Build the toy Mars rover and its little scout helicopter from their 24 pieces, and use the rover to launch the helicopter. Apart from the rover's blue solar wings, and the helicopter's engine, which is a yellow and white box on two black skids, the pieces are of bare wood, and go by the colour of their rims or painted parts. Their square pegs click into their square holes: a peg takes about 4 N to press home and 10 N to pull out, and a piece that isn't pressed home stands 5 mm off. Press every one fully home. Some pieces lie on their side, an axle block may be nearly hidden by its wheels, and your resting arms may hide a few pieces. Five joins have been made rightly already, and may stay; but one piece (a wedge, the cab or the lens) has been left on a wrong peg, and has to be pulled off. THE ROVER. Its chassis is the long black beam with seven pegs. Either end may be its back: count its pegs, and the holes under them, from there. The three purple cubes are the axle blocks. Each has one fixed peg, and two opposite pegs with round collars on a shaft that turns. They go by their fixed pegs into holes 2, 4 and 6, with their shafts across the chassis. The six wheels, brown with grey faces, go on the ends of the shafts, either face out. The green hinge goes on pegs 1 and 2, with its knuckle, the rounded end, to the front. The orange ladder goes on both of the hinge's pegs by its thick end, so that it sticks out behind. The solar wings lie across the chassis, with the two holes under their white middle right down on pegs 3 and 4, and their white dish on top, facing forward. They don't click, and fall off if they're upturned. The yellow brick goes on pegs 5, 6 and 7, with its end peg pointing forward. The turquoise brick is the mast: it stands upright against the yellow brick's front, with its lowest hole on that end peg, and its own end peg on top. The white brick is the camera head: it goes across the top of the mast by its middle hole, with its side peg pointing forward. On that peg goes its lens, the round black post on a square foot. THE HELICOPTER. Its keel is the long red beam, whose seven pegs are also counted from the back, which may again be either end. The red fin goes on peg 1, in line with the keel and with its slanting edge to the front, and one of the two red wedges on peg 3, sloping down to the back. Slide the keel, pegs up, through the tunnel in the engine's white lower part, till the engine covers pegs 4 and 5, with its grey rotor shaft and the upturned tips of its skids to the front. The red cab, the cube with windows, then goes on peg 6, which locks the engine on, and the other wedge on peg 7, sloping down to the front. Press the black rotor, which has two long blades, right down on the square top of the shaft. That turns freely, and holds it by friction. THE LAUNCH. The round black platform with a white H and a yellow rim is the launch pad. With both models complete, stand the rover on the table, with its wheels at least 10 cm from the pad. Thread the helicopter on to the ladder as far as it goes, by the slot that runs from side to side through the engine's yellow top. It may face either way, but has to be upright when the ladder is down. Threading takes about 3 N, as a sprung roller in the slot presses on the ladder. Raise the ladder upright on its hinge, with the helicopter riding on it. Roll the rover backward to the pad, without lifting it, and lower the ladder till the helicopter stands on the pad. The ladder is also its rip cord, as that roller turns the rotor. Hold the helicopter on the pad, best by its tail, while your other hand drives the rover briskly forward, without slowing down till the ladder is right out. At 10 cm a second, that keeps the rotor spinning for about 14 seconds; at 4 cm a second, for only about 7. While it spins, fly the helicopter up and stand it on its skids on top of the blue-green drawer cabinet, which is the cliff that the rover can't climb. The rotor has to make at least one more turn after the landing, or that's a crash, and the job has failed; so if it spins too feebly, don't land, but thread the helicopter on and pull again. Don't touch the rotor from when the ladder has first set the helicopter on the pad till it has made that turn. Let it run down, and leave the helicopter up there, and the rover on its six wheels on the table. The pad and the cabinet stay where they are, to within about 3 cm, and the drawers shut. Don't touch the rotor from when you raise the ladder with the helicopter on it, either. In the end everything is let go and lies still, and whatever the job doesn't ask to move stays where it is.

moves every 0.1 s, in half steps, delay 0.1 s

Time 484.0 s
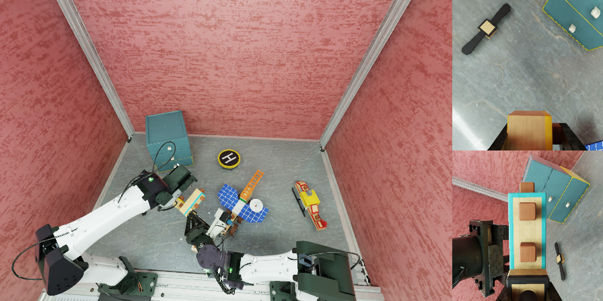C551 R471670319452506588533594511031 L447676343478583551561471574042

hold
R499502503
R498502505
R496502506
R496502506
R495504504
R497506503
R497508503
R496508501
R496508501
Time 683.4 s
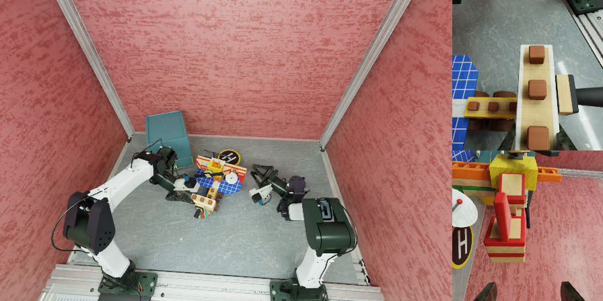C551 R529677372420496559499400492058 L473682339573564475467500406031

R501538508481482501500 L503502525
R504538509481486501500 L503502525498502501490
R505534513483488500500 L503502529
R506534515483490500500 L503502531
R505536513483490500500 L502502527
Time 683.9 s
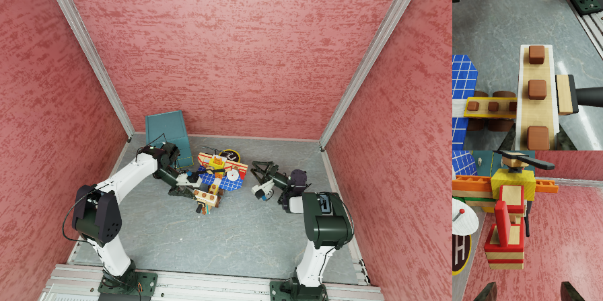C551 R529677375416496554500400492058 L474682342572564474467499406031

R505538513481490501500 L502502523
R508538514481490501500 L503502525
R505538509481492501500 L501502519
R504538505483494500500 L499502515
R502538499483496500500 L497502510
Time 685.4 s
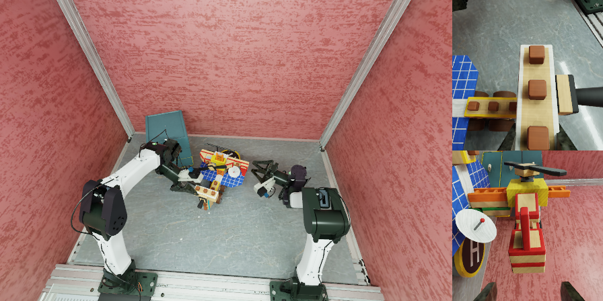C551 R530682378413501550500400502058 L475682346572564473466500406031

hold
hold
hold
hold
hold
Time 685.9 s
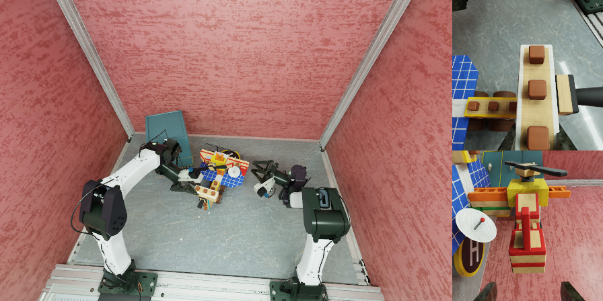C551 R530682378413501550500400501058 L475682346572564473466500406031

hold
R493502498503498503500
R484504498506498504500
R483506500506498504500
R481512501
R472512505
R462508508
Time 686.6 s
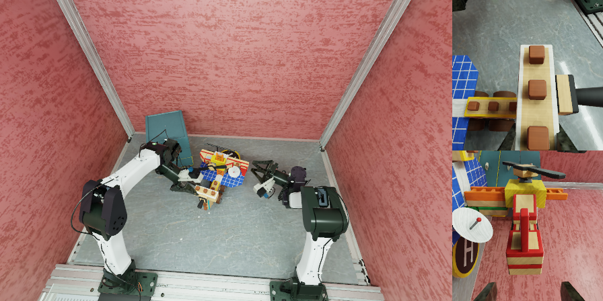C551 R529681378413498549500400496058 L475682346572564473466500406031

R458508514
R460508520
R467508521495504504500
R478512519494504502500
R481514516494504502500
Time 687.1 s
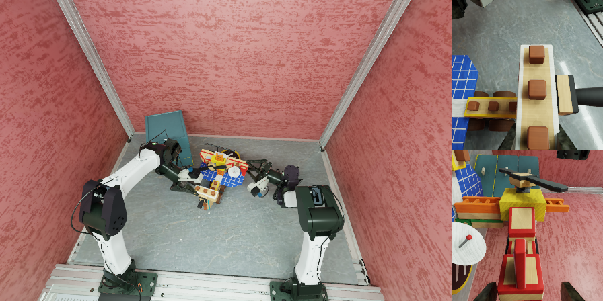C551 R523681378412497548501400495058 L475682346572564473466500406031

R481512516494504502500
R477512518494502502500
R474512516494502502500
R476512516494502502500
R482514514494502500500
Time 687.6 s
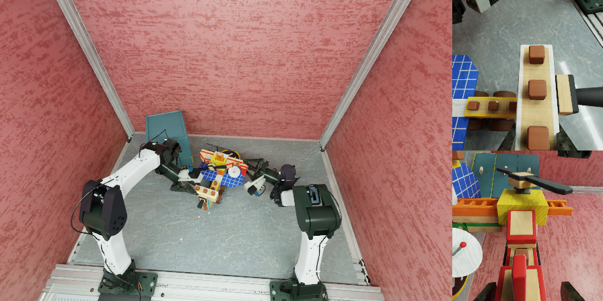C551 R520680380412496548501400495058 L475682346572564473466499406031

R485514512494502500500
R489512511494502500500
R491512510
R490512508
R490510508
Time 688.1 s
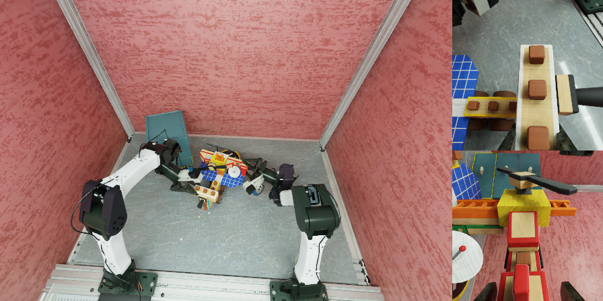C551 R519681381413497549501400497058 L475682346572564473466499406031

R492510507
R497508503
R499504503
hold
R500500500500500500460
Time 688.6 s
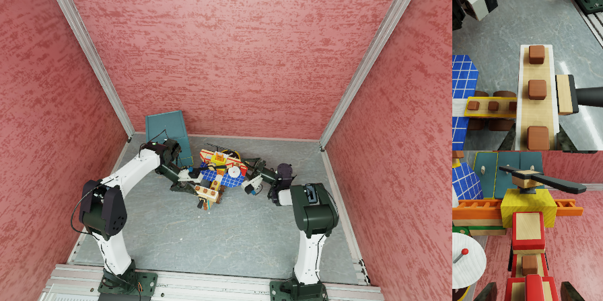C551 R518682381413498549501400498058 L475682346572564473466499406031

R500500500500500500460
R500500500500500500461
R499500498500500500471
R499500498500500500470
R499500498500500500470
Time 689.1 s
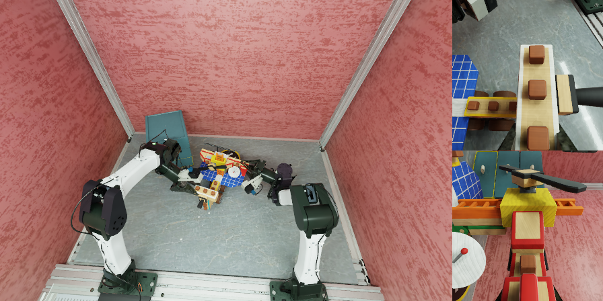C551 R518682382413498549501400498031 L475682346572564473466499406031

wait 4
R501504504490500502490
R505508507480500504490
R507510512470502505490
R510514515464502506490
R512516521454502509490
R514518525447502512490
R515522528441500514490
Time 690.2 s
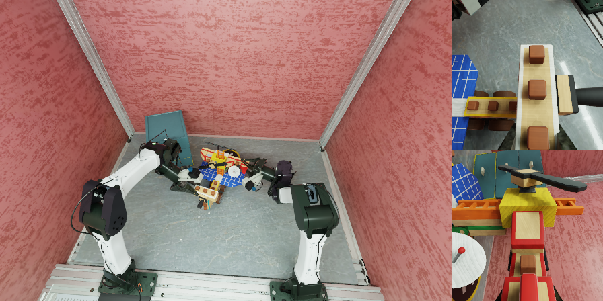C551 R519682385413502549505401513031 L475682346572564473466499406031

R516524530438500518490
R515526528439500519490
R513528527439498519490
R512530525441498519490
R512530525441498521490
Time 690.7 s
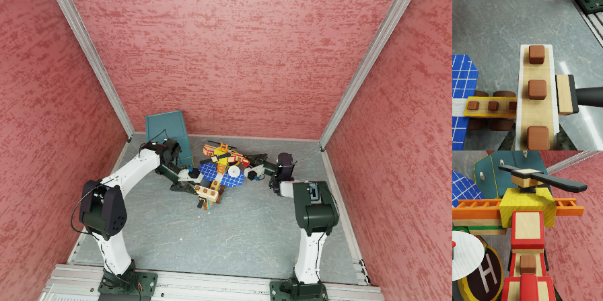C551 R521685391413508548515411543031 L474682346572564473466499406031

R513532523441498521490
R512532521443498520490
R512532519443498520490
R511532517445498519490
R510532515445498519490
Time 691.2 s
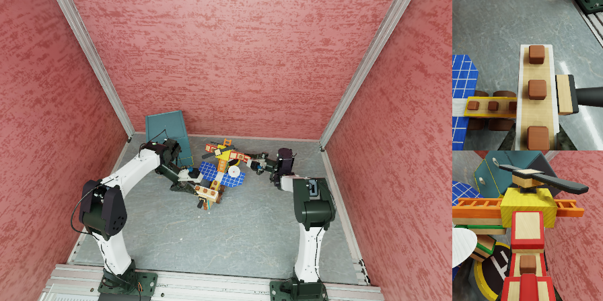C551 R523689396412513546524428565031 L474682346572564473466499406031

R510532515446498521490
R510532513446498521490
R509532512448498520490
R508530510448496520490
R507528508450496520490
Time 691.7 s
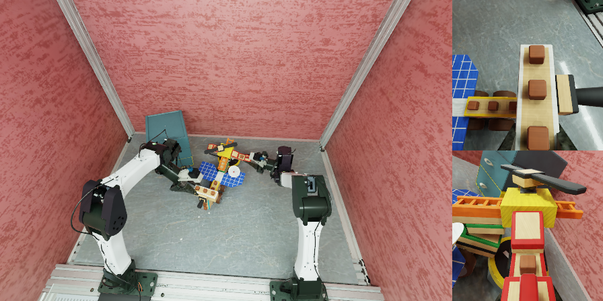C551 R524697400411517542532459585031 L474682346572564473466499406031

R507528506450496521490
R506526504452498521490
R505516502465498516490
R504512500473498513490
R504508500480498510490
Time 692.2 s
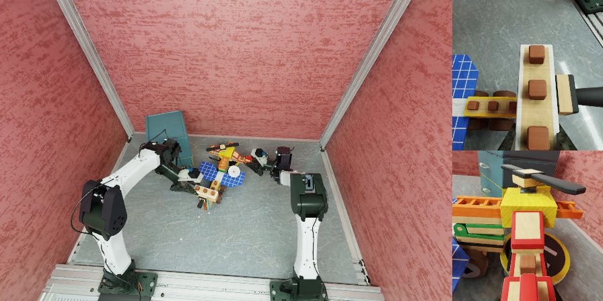C551 R524702400409519538535485592031 L474682346572564473466499406031

R504508500482498509490
R504510500483498507490
R504514500481498507490
R507518502479500508490
R506518500481500507490
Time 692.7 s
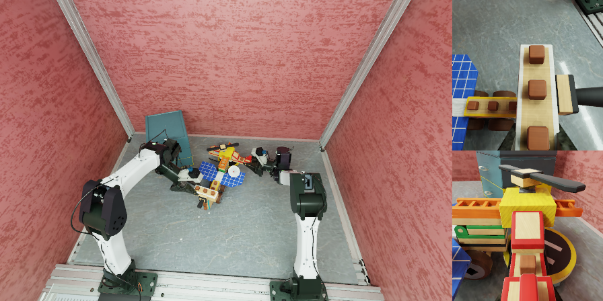C551 R524704401408519535535496593031 L475682346572564474466499406031

R506518500484500504490
R506516500488500502490
R506516500490500502490
R506516500490500502490
R506516500490500502490
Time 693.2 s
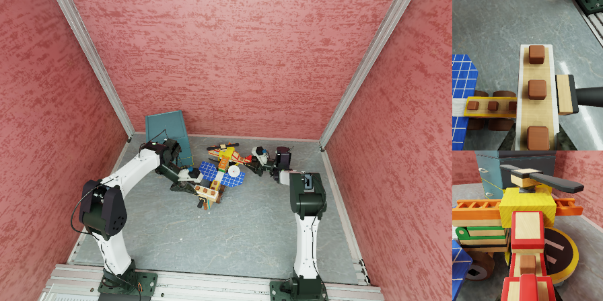C551 R524704401408519535535499594031 L475682347573564474466499406031

R506516498492500501490
R506514498492502501490
R506514498494502500490
R506514498494502500490
R506514498494502500490
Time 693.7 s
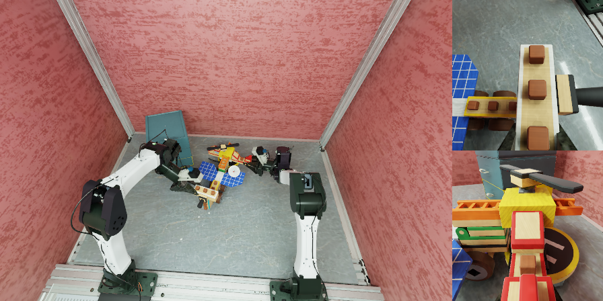C551 R524704401408518534535500594031 L475682347573564474466499406031

R504514499494502500490
R503512497
R503512497
R503512497
R503512497
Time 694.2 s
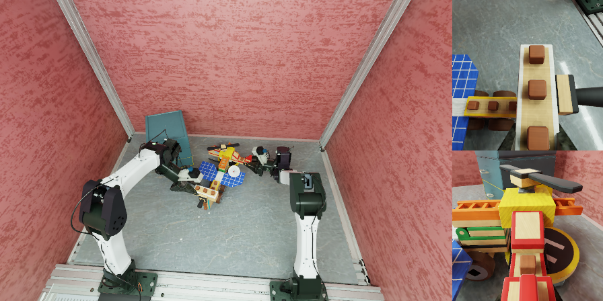C551 R524704401408518534535501594031 L475682347573564474466499406031

R503510497
R503508497
R503508497
R501508497
R501508497
R501508497
R501508497
R501508497
R501506497
R501506497
R501506497
R501506497
R501506497
R501506497
R501506497
R499506498
R516512513497510497490 L493504483491500504490
R530518527495520493490 L490506468481500507490
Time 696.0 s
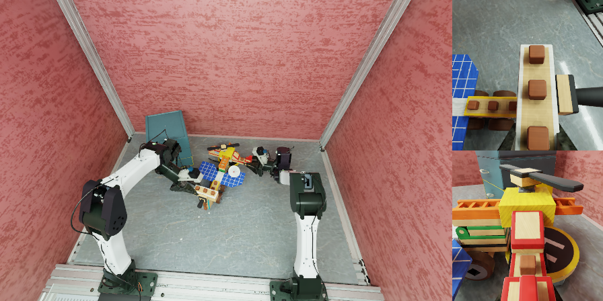C551 R524705401408518534535500594031 L475682347572564474466499406031

R533518530495522491490 L479506440479500508490
R535518534495524491490 L470508413479500508490
R535518534495524491490 L471508415479500508490
R534518532495524491490 L468508407479500508490
R532516533496522491490 L470508406481500507490
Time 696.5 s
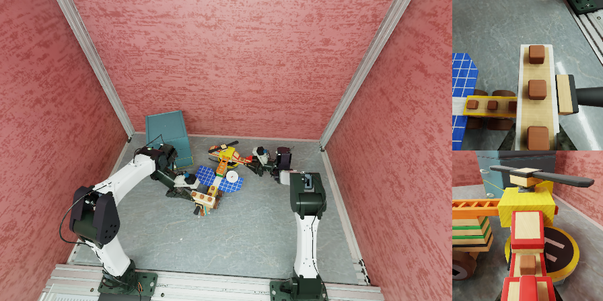C551 R525705401408518534535501594031 L471682338572564472466497406031

R532516533496522491490 L469508405483500507490
R524516523495518493490 L467508399485500506490
R514516514496512495490 L467506397487500505490
R510514509494510496490 L471506408489500504490
R504514505495506498490 L470504413494500502490
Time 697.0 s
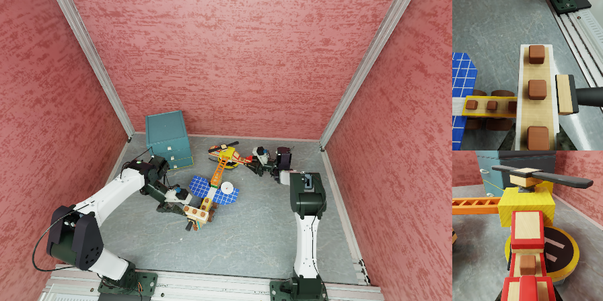C551 R525705401408518534535501594031 L465682322571564472466496406031

R499514498495502498490 L471504415500500500490
R500510500 L472502417503500497490
R500506500497502499490 L476500426505498496490
R500502500500500500490 L481498441
R500498500 L484496448
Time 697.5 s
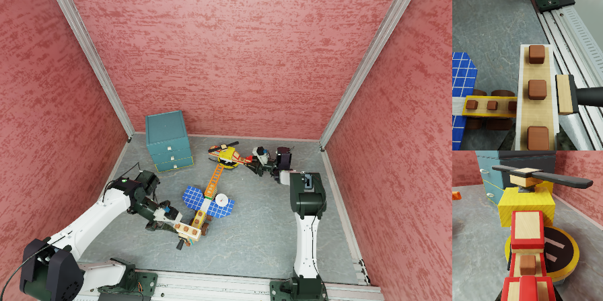C551 R525705401408518534535501594031 L460683309572565474466500406031

R510476503 L489496459
R519454504 L491498465
R526432505 L494496474
R529410508 L496496480
R530388499508504499490 L498496484
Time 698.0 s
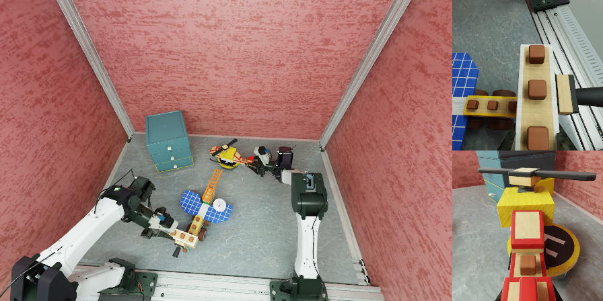C551 R527704400407519533534506594031 L458683304572565475467501406031

R527364492516506498490 L498496484
R523344482525506497490 L498496484
R510352492533502498490 L499496486
R500360504540498499490 L500496489
R492338501547496499490 L502498495
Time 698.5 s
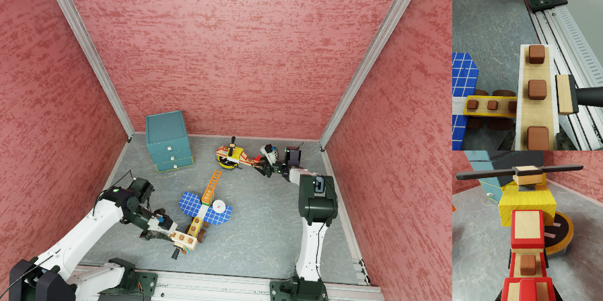C551 R534701395411527537542521588031 L458682303572565475467500406031

R490340502549494500490 L504498499
R489344504549492500490 L504498499
R486350514554490501490 L504498500
R486356514555488502490 L504498500
R484352515557488504490 L504498500
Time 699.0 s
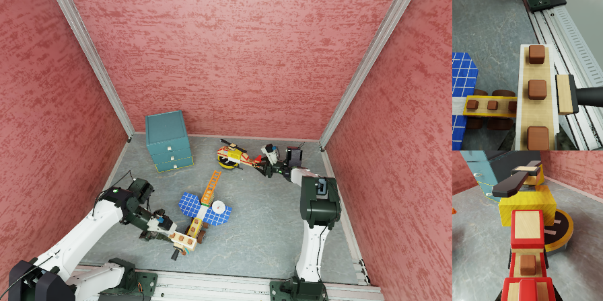C551 R534699394412530538545524586031 L457683302572565474467500406031

R484352515557486504490 L504498500
R484358515556486502490 L504498500
R488344502552490501490 L503498501
R494340490546494502490
R495376487537498501490
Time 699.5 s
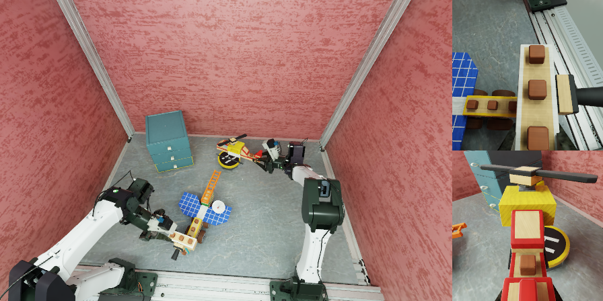C551 R534683394411523540544512589031 L457683302572565475467499406031

R491400482526502501490 L504498499
R488424479513506501490 L504498499
R484428474506508500490
R490442485506510500490
R478436487507512497490
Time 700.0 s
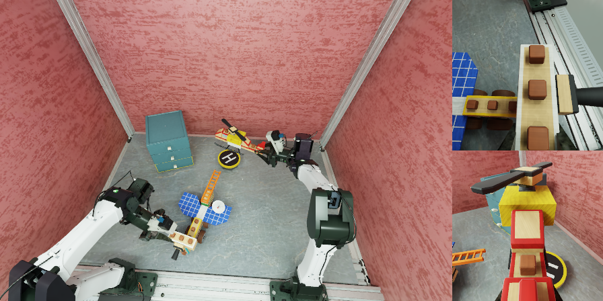C551 R533666389412519543544505590031 L457683302572564475468499405031

R469438486506514498490
R462434485504516499490
R473448491506514498490
R469448497506516498490
R462448502506520498490
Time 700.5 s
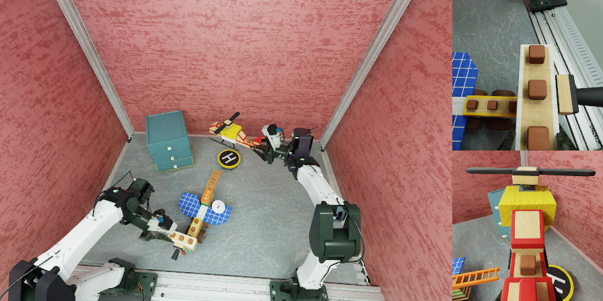C551 R527653384413519545547504588031 L458683302572564475468499405031

R450438504506522498490
R460440507510518498490
R459430511513520499490
R453424516515522501490
R443418518515526501490
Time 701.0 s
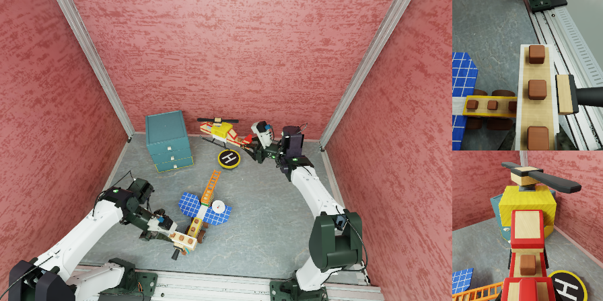C551 R516647381416523550552508585031 L458683303572564475468499405031

R455426516518520502490
R452424519520522503490
R447426525520524503490
R437422531520528503490
R449428528521522505490
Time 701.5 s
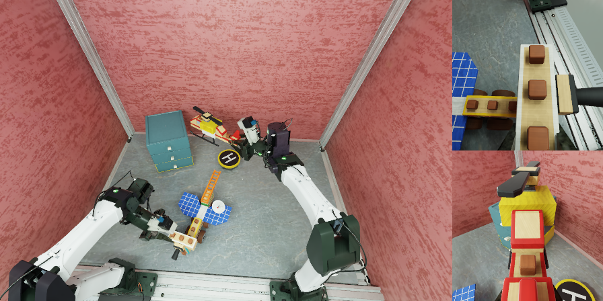C551 R504641380419525554557508582031 L458683303572564475468499405031

R447442534519522505490
R443460546515524505490
R430464553514528503490
R446470549514526503490
R441474547515524505490
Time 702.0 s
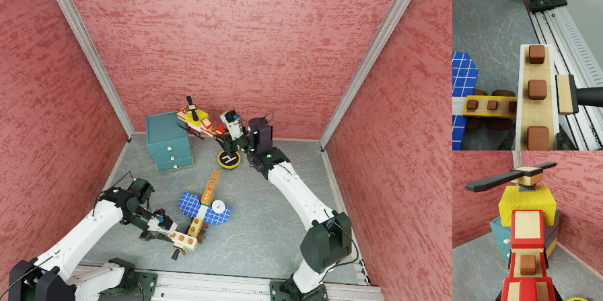C551 R490635381422524558561505579031 L458683303572564475468499405031

R439472554516526507490
R426466563518528508490
R446468555518524508490
R445476551516524509490
R443478557516526509490
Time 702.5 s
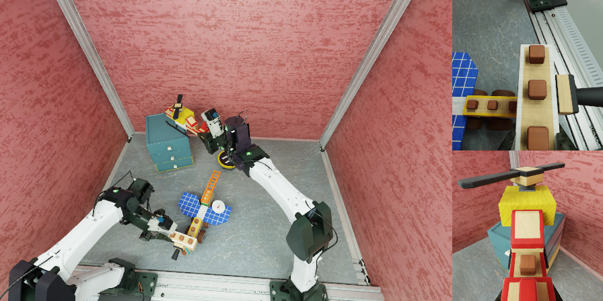C551 R476636384426526562565505575031 L458683303572564475468499405031

R429476566519528510490
R444478556519524510490
R446490555516524509490
R448494561517526511490
R440492573518528512490
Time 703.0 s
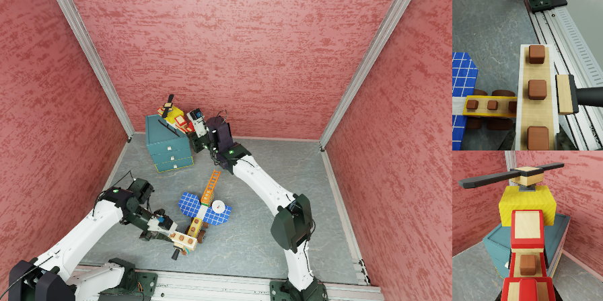C551 R464640390431527567570503571031 L458683303572564475468499405031

R454490559518524512490
R459502559517524511490
R463508564517524511490
R454508576518526514490
R467502560518522512490
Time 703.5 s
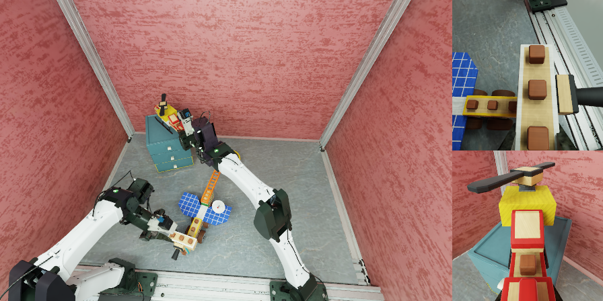C551 R454646399436526572575502566031 L458683303572564475468499405031

R484520541515518511490
R496524523514516509490
R497514520518514512490
R500486517521514515490
R504486511516514513490
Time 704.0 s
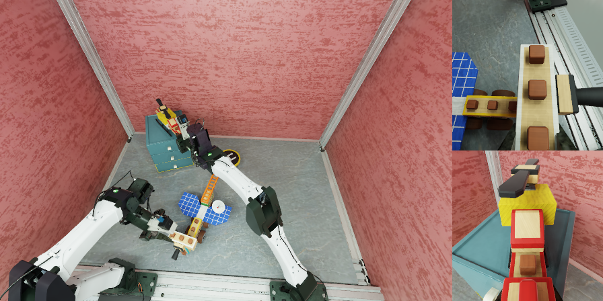C551 R451657403439526575578502563031 L458683303572564475468499405031

R504488511515512511490
R504490511513512510490
R504496511512512508490
R506500510509512507490
R505500509509512507490
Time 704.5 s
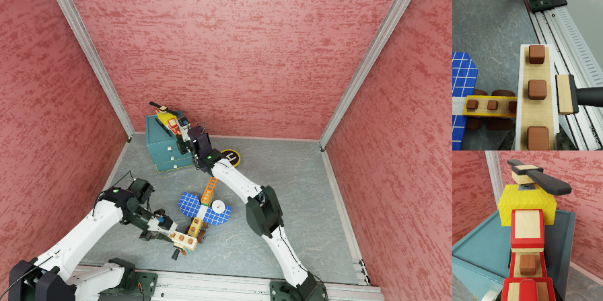C551 R450658404438522575578502563031 L458683303572564475468499405031

R505504509507512506490
R505510509506512504490
R505514509505512502490
R505520509503512501490
R505518509503512501490
